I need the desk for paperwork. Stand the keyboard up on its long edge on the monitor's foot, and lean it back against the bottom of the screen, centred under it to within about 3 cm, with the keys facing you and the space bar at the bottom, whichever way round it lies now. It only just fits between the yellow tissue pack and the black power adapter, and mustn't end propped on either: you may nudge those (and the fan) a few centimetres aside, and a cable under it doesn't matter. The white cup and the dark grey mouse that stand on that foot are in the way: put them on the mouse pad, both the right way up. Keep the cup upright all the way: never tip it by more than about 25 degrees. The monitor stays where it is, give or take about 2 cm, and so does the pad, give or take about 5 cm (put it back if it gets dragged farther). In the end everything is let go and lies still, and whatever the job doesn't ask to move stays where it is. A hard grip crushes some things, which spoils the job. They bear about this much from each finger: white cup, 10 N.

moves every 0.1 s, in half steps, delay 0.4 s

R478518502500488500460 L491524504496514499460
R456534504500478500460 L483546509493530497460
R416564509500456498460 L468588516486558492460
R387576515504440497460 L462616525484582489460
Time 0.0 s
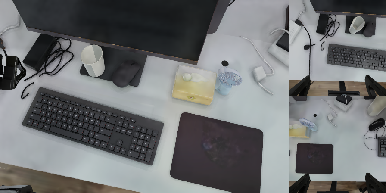C567 R598628291509587549598501480093 L423630322507589545599500485093

R369584520508428497460 L461634532483602485460
R368582524510426498475 L466638535487614482475
R367582530512426500492 L469634532490620479492
R366582533513426502500 L468632526492620477500
R363582531513424502500 L463628521492618477500
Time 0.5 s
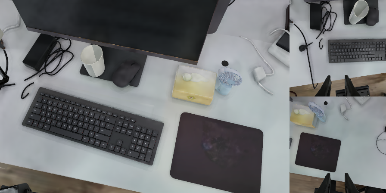C567 R585641291498590544600501502017 L415645324519593531593493465016

R362584533513424504500 L459622518492616477500
R360588534511424504500 L465614506490602479500
R359592532509424504500 L470610493487590482500
R357590530509422506500 L486592480487564486500
R355590529509422506500 L500578476488544490500
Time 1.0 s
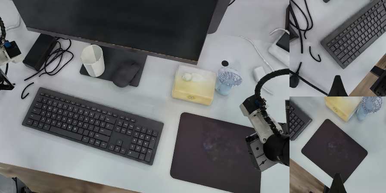C567 R559662293479591537587501549000 L404677333540592497550475417000

R366590524510428508500 L508556476492528491500
R376592521510434508500 L512548477493516493500
R404582520510452510500 L514532479491510494500
R426576518510464510500 L514518479491506494500
R448556518508478511500 L513508481491506494500
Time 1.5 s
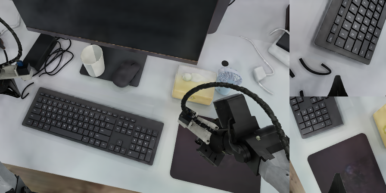C567 R533685296465591520554502584000 L399699336539589476510470405000

R463548511506486509500 L514504477488504492500
R476530500503490508500 L514502475488504492500
R483514495501492506500 L516500475486504492500
R484504493499494506500 L514500475486504492500
R486502490499494504500 L512498477489502494500
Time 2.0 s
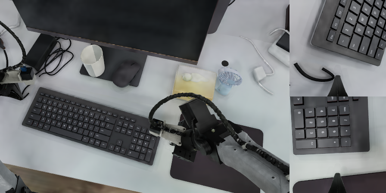C567 R519702300460591513533500595000 L399704336538589476506472404000

R488504488497494505500 L509496484491500496500
R489504486497494505500 L504494491
R492506487494496503500 L503496495
R496506491
R497504494
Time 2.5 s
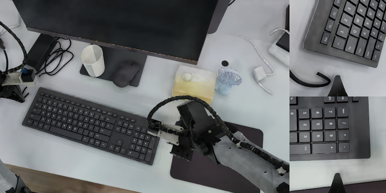C567 R518704301458590515531498595000 L400705334540587472504468405000

hold
hold
hold
hold
hold
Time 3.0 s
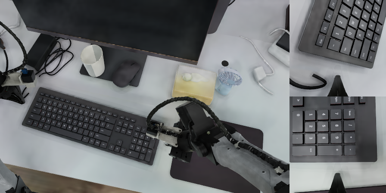C567 R516705300456589513530501595000 L401704332541586470503466406000

hold
hold
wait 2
R498498502
R492498501 L506502497
R484498501 L513506494
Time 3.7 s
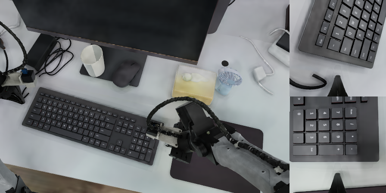C567 R517705299457589512530501596000 L401704332541586470503466406000

R482498501 L517506491
R486498503 L512502498
R495498505 L503496508509498502500
R499500508 L500496510509498502500
R500500510 L498496513511498502500
R500498510 L498496513511500502500
R501498508 L498496513511500502500
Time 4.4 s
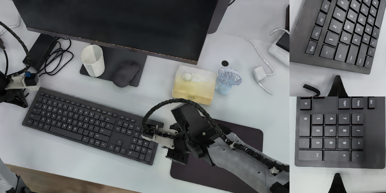C567 R514705298456589511527501596000 L403706330542585467503463407000

R501498508 L498496513509500502500
R501498506 L498496513507498503500
R501498504 L498496509506500501500
L499496504
hold
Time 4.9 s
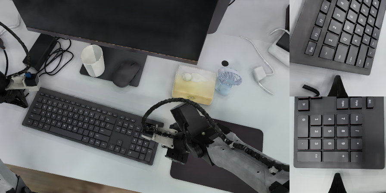C567 R514705298457589511529502596000 L403706330541585468503464407000

L500496498
L501496496
L501496496
L501496496
L501496496
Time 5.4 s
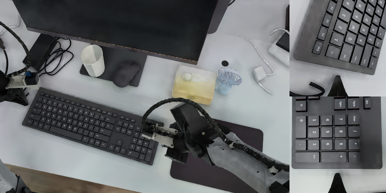C567 R514705299457589512529501596000 L403706332541587472504467406000

L501496496
L501496496
L501498496
R496500501 L505498495
R492500503 L509500496
R489500504 L513500496
R485500505 L517502495
R481498508502498502500 L521500494498500498500
R477498508503498504500 L520500496498498498500
R479498508503498506500 L516498497497496496500
R479498508503498506500 L518498497495496497500
R479498508503498506500 L518498497495496497500
R481498508503498506500 L516498497495496497500
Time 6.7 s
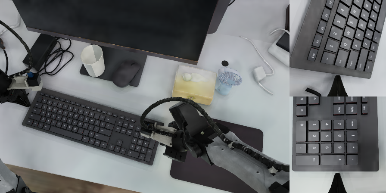C567 R513704300456589513529500596000 L405705330541586470502467406000

R481498508503498506500 L516498497495498495500
R481498508503496506500 L516498497497498494500
R481498508503496506500 L516498497497498494500
R481498508503496506500 L516498497497498494500
R481496506503496506500 L516498497497498496500
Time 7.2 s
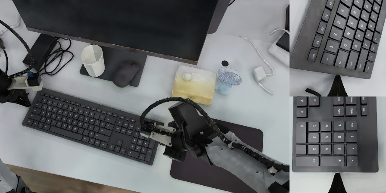C567 R512704300456589514529500596000 L405705330541586471503466406000

R481496506503496506500 L516498497
R481496506503496506500 L516498497
R481496506503496506500 L516498497
R481494506503496506500 L516498497
R481494506503496506500 L514498497497500494500
R481496506505496505500 L516498497497500494500
